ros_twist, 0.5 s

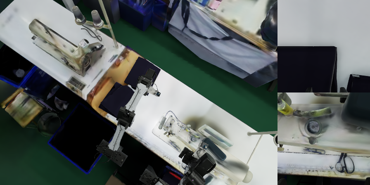R 276 -215 301, 44 3 -90, 4 -100 -2, 94. L 491 229 59, 4 1 -100, -99 -10 -4, 33. Camera 172 77 1389, 21 13 -97, 55 -84 0

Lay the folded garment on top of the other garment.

right_twist: {linear: {x: 0.000, y: 0.000, z: 0.000}, angular: {x: 0.00, y: 0.00, z: 0.00}}
right_gripper: {position: 0.095}
left_twist: {linear: {x: 0.000, y: -0.001, z: 0.000}, angular: {x: 0.00, y: 0.00, z: 0.00}}
left_gripper: {position: 0.034}
